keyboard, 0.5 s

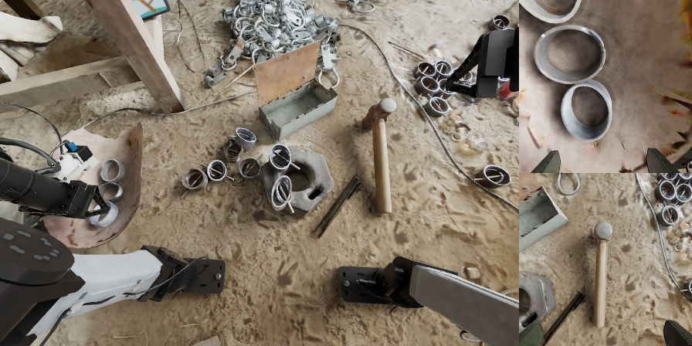R 309 235 228, 2 87 49, 100 -1 -2, 92. L -402 449 109, 4 100 -3, 100 -4 -7, 68. Camera 542, -4 92 39, 100 4 0

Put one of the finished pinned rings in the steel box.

L> d60 r18 w24 i2 e19 l1 z6
